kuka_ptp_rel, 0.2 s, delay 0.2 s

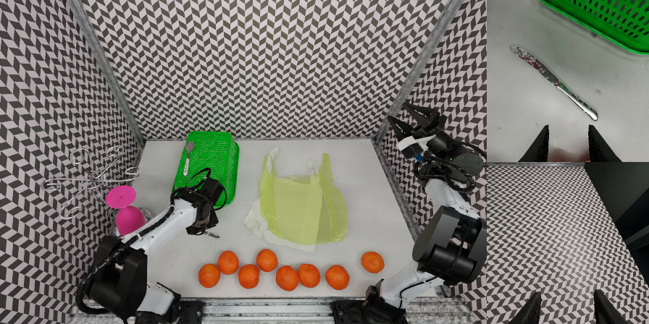R joints -28 97 73 84 -69 -30, 401 -343 457, 62 73 30, -15 -26 95, 50. L joints -26 82 55 -53 -14 -49, 256 225 91, 23 14 -96, 41 -91 -4, 40. Camera -120 67 903, 63 1 -78, 0 -100 -1

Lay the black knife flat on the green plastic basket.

R: GRIP(50.3)
L: PTP_REL {A1 -1.40, A2 5.96, A3 3.57, A4 -3.30, A5 -1.94, A6 -17.73}
L: GRIP(40.1)
